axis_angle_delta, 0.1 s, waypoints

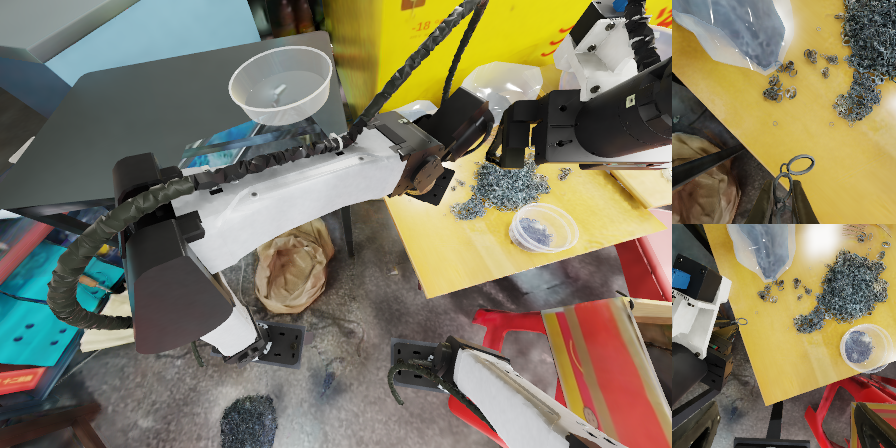R 271 -236 314, 47 2 -88, 2 -100 -1, 93. L 339 -134 158, 51 -23 -83, -42 -91 0, 14. Camera 44 -36 548, 43 15 -89, 12 -99 -11

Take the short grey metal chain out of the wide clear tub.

right position: 0.5 -1.7 -0.4; gripper: 5.1
left position: 0.0 -0.1 -0.3; rotation: 0.90 0.03 0.43 0.4; gripper: 1.1
